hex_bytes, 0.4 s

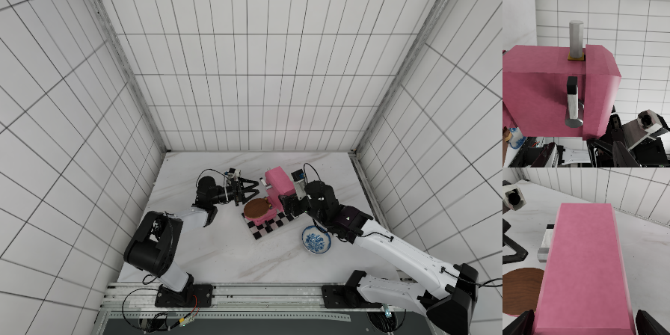R 141 629 406, -40 52 75, 89 1 46, 84. L 15 646 442, 97 -3 23, -4 -100 5, 46. Camera 882, 0 76 64, 100 0 0

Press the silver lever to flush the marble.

80D8007FD7ED8167FE18380080080080080080080E
